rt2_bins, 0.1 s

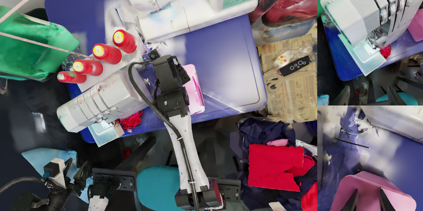R 496 -76 121, 37 18 -91, 53 -84 5, 30. L 197 223 280, 61 -9 -79, -14 -99 0, 55. Camera 449 -199 839, -10 24 -97, -3 -97 -24

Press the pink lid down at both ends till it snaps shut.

0 125 127 143 127 131 128 171 128 128 128 128 128 128 103
